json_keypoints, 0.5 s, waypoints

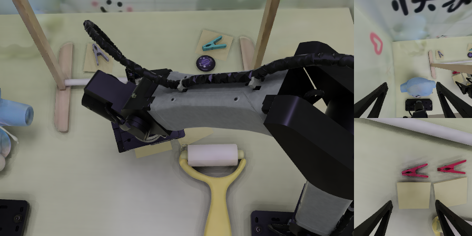R 179 -8 40, 29 9 -95, 31 -95 1, 82. L 274 351 322, 49 0 -87, -1 -100 -1, 93. Camera -100 -87 703, 43 3 -90, 5 -100 -1
{"right": {"points": [144.3, -18.7, 154.9, 163.5, 40.3, 40.1, 194.7, -57.1, 40.9]}, "left": {"points": [215.1, 351.0, 426.3, 273.7, 294.5, 321.5, 274.6, 407.7, 322.1]}}

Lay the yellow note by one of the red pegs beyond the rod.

{"right": {"points": [136.0, -23.5, 127.6, 155.5, 34.6, 12.4, 185.3, -63.3, 13.6]}, "left": {"points": [215.2, 351.0, 426.4, 273.8, 294.5, 321.7, 274.7, 407.7, 322.2]}}
